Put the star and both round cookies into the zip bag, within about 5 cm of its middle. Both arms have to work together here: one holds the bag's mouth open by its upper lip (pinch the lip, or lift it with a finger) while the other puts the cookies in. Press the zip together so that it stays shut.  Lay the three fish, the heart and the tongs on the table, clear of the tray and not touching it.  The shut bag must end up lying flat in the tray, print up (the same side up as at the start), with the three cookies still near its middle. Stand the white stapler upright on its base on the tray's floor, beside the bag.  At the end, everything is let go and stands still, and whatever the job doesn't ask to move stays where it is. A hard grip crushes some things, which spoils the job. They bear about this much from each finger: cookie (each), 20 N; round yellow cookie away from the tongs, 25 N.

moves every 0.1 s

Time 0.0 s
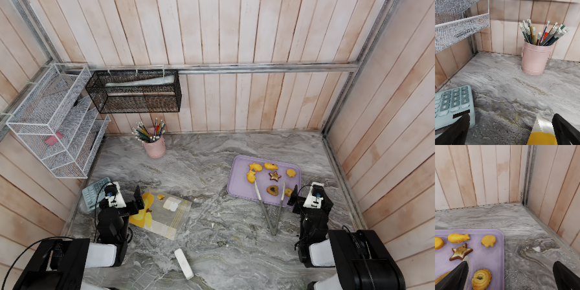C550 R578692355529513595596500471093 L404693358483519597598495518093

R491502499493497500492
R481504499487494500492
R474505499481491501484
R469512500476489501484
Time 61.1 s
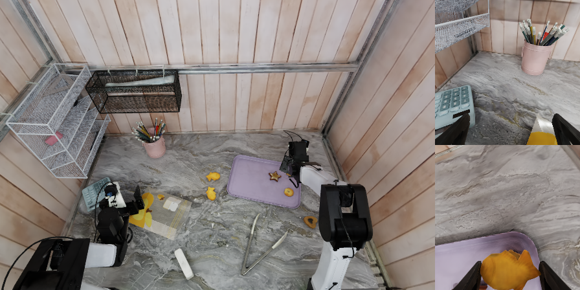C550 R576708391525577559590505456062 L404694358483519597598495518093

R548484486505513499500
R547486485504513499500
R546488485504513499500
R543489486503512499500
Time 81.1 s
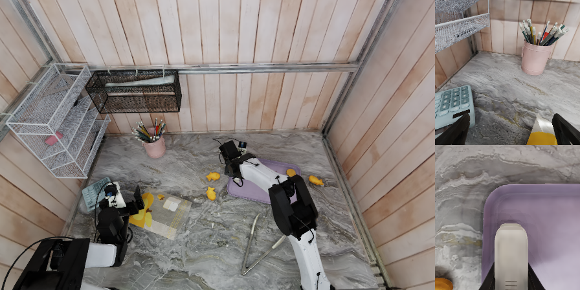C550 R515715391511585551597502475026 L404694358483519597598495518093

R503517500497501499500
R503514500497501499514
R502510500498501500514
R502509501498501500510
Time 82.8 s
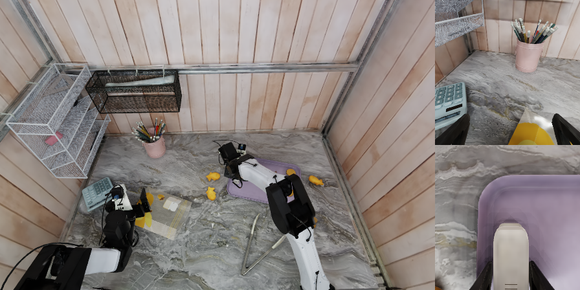C550 R515718391512586549597501474039 L412693354484519597598496517093

R501445504512500505500 L522509468493488500500
R511447499515501504511 L519513467492485500500
R521456493516503502511 L516518465490484501500
R530466488516504500506 L514520464489483502500
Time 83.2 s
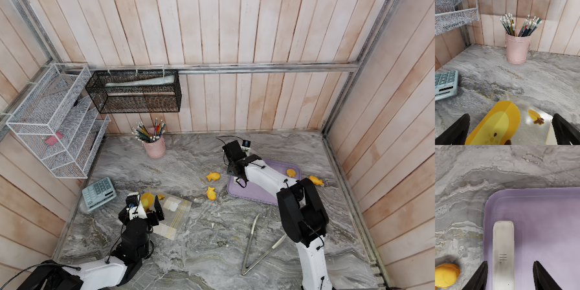C550 R518708388510582556596507474050 L425694345480524595598496521093

R526472496515504499500 L503516472492484502500
R528476497516504499500 L504511474493483502500
R531480495517504498500 L508509473494483502500
R537483488518505496500 L518507468494485503500
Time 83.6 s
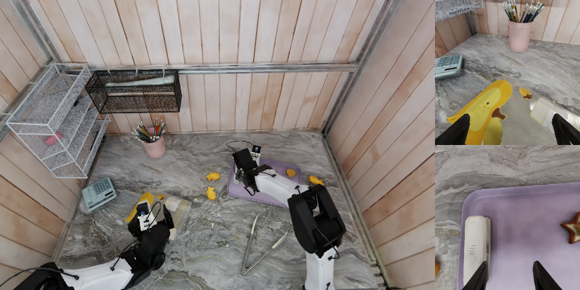C550 R527708382513578561595507470050 L433696338473530592596496529093

R530480494517504497500 L508507473495486503500
R529477497518504497500 L503512471493485506500
R531477497519504497500 L502513468493484507500
R537481490519505496500 L511511464493486508500
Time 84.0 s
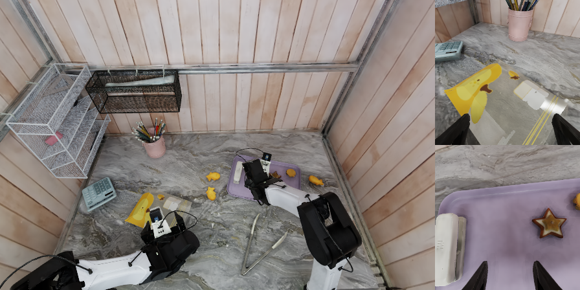C550 R537708377518571568594508467050 L444699331466536587593497537093

R530481494516504496500 L502506469496488508500
R530479495517505496500 L494507469497487508500
R532479494519505496500 L495506469497488508500
R540482486519505495500 L502507469497489508500
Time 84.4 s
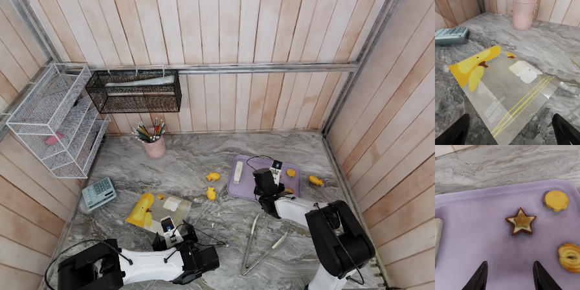C550 R547710371524565573593507463050 L451703323459539582589498545093

R530481492516504496500 L496503477498492507500
R527478496517504496500 L487508485498493506500
R523477498518503497500 L482512491499494505500
R526481493516504496500 L484518494499496506500
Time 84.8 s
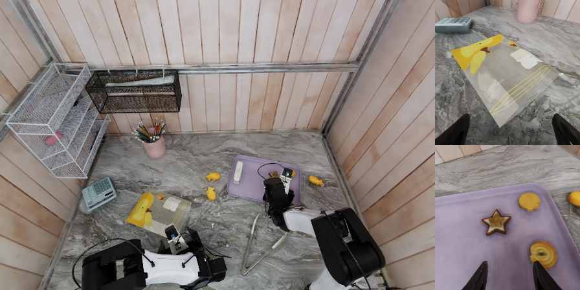C550 R556710367528557577592508461050 L453707319456541580587495550093

R520481496513503497500 L485514495498497507500
R515478501513503497500 L486513497498499507500
R511478501512502498500 L487512498499499506500
R512481499511502498500 L486513498499500507500
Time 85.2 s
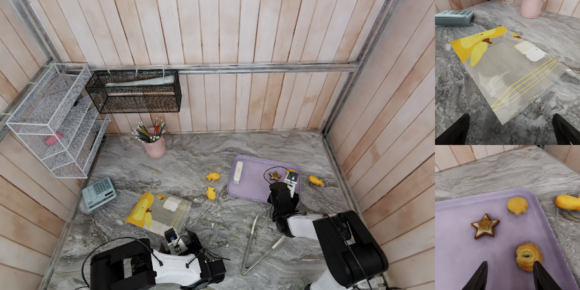C550 R559710366530553579591509459050 L452711319456541580586494551093

R513483497509502498500 L486513499498500508500
R511483498509502498500 L487509499498500508500
R507483500508501498500 L487508499498500510500
R505484501507501498500 L485508498497500513500
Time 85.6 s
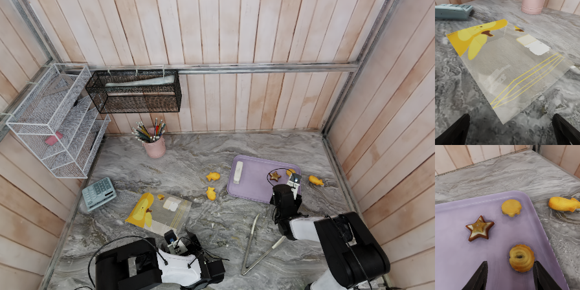C550 R562709365532550580591509459050 L452715319456542580586492551093

R504485501506501498500 L483508497496500515500
R504486500506501498500 L483505497496500514500
R504486500506501498500 L485502497497500513500
R504487500505501499500 L486499497497500512500
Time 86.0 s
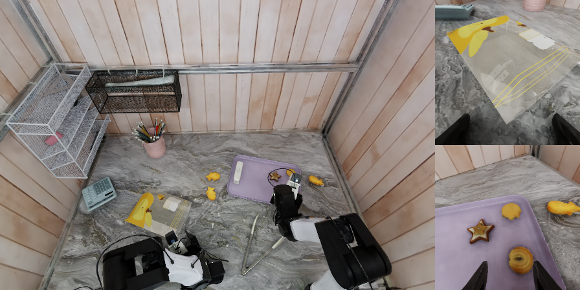C550 R562707365532547582591510459050 L451718319454541579586496552093

R503491500503501499500 L486498497497500511500
R502496500 L487497497498500510500
L487497497498500510500
R500503499 L487497497498500510500
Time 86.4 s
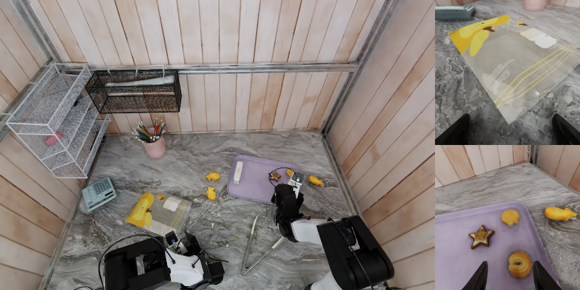C550 R563705365533545583590510458050 L450718319454541579586498552093

R500503499 L488497498498501509500
R500502499 L491496499499501507500
R499502499 L494496500500501505500
R499502499 L499496501
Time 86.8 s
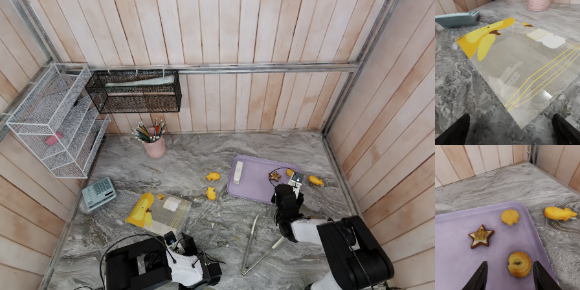C550 R563705365533545583590510458050 L447718318451539578585505552093

R499502499 L501497501
R500502499 L502499501
R500502500
hold
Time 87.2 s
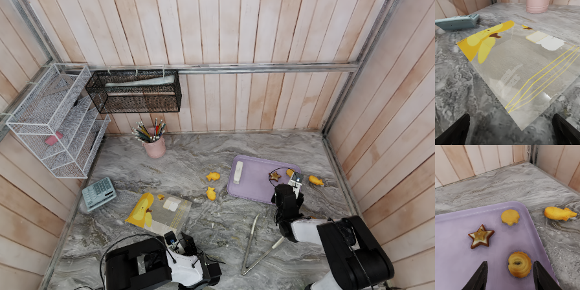C550 R563705365533545583590510458050 L447717318451538578586506551093

R499502499
R500502499
hold
hold
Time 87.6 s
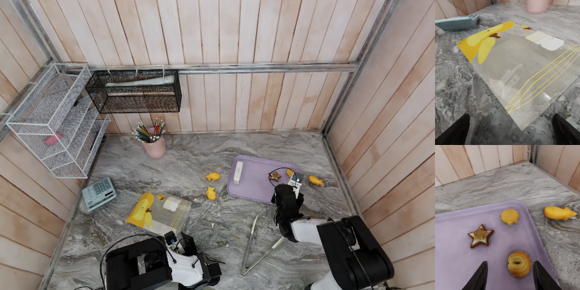C550 R563705365533545583590510458050 L447717318451538578586506551093

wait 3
R502508503498504500500
R505516505495509500500
R508524509493515501500
R511525513493519501500
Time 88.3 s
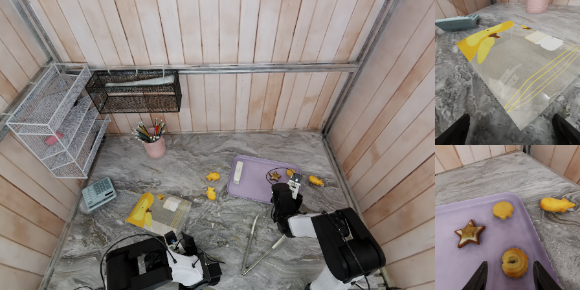C550 R565711366540551576587506450050 L447717318451538578586506551093

R509521509494516501500
R507520503495512500500
R505517497495508499500
R503514498496505499500
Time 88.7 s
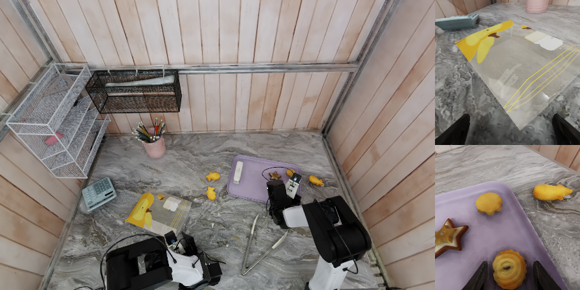C550 R567718367548555568581503441050 L447717318451538579586506551093

R500507501498503499500
R499504502
R499504501499501500495
R498504501499501500495
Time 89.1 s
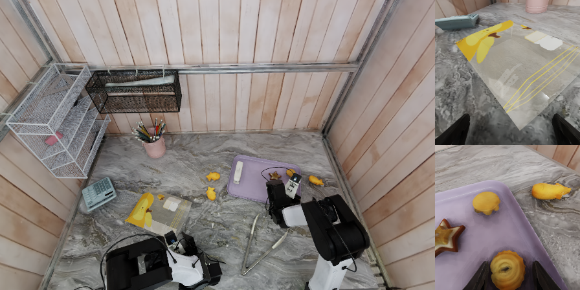C550 R568718367549555567580502440047 L447717318451538579586506551093

R498504501499501500494
R498504501499501500494
R498503501499501500494
R498503500499500500494
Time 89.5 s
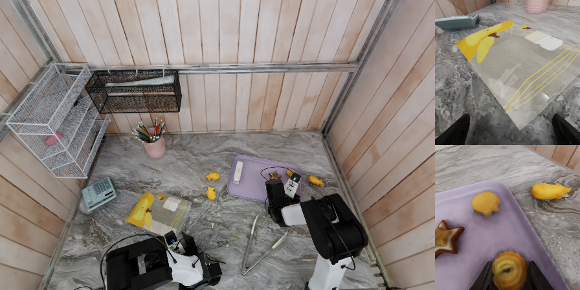C550 R568718367550555567579501439040 L447717318451538579586506551093

R498503499499500501494
R499502499500500501494
R498502499
R498502499
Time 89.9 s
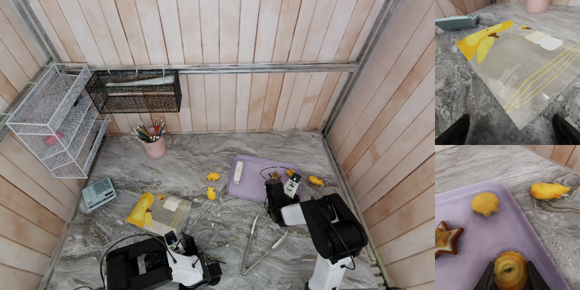C550 R568718367551555566579502438035 L447717318451538579586506551093

R498502499
R499502499
R498493501501498501500
R498485503504498501500
R497472506508499502500
R496460508511499503500
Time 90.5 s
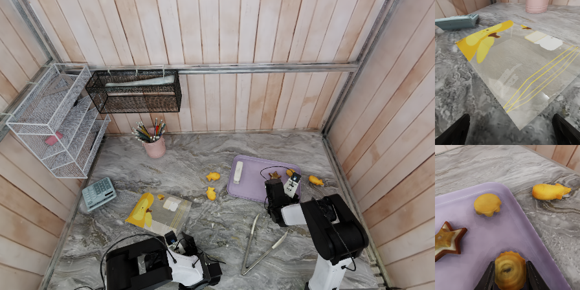C550 R567717368550555568579504439033 L447717318451538579586506551093

R498457509512499503500
R500458509512500503500
R502470506509501502500
R503479504507501501500
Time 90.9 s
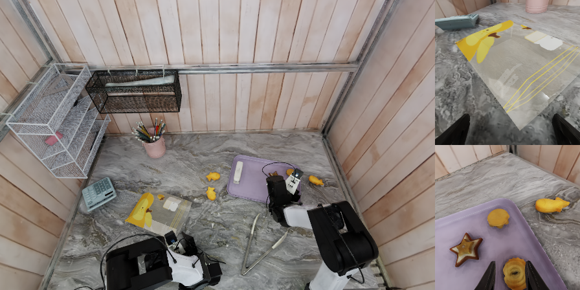C550 R566710369547551572580510440032 L447717318451538579586506551093

R503483504506501500500
R503483504506501500500
R503483504506501500500
R503483504506501500500
R503484503505501500500
R503488503504501500500
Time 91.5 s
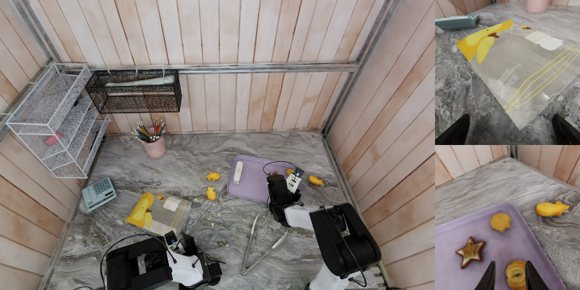C550 R566707370547549573580513441032 L447717318451538579586506551093

R503493501
R503498500
hold
hold
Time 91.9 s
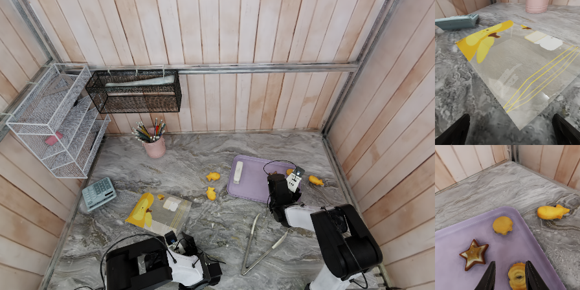C550 R565705370547548574580514441032 L447717318451538579586506551093

hold
hold
R502509498497506500519
R502517497494511501519
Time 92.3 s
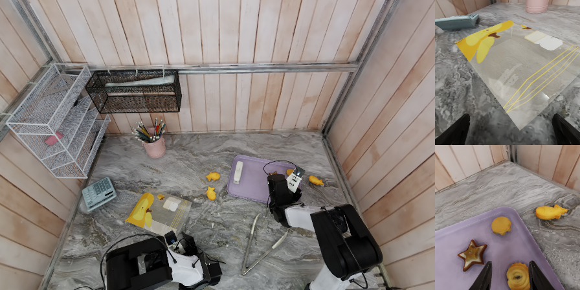C550 R566706370549548573578513439045 L447717318451538579586506551093

R502525497491515501511
R502529497489516501500
R501530494489514501500
R502523492491511501500
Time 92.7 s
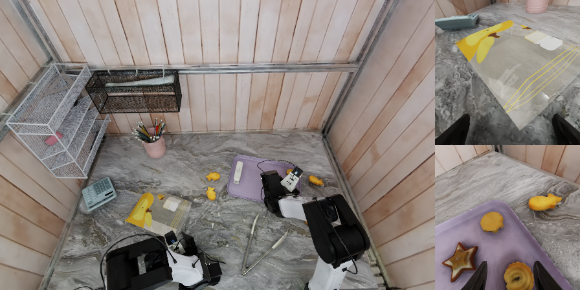C550 R567711371557554562570509429051 L447717318451538579586506551093

R502520491492508500500
R501517492493506500500
R500517494494504499500
R499516495494503499500
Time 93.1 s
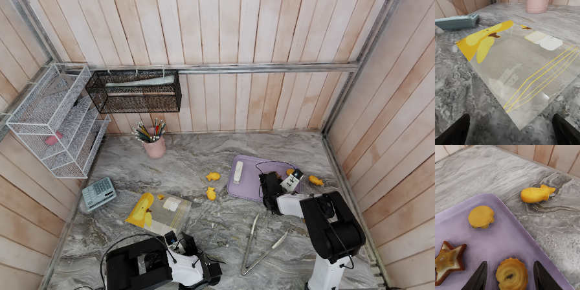C550 R568715369559557557566506425051 L447717318451538579586506551093

R499516496495502499500
R499515497495502499500
R498515497495502498500
R498512498496501499500
